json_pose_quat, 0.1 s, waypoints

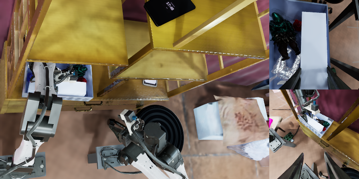R 132 -117 209, 61 48 -63, 62 -78 0, 50. L 311 76 68, -18 -49 -85, -98 8 16, 51. Camera 4 344 1217, 22 -47 -85, -11 -88 46
{"right": {"position": [0.132, -0.117, 0.209], "rotation": [0.142, -0.851, -0.296, -0.409], "gripper": 0.050}, "left": {"position": [0.311, 0.076, 0.068], "rotation": [0.246, 0.668, -0.692, 0.120], "gripper": 0.051}}

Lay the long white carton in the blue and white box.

{"right": {"position": [0.132, -0.118, 0.209], "rotation": [0.140, -0.851, -0.296, -0.410]}, "left": {"position": [0.310, 0.076, 0.060], "rotation": [0.250, 0.667, -0.693, 0.114], "gripper": 0.046}}
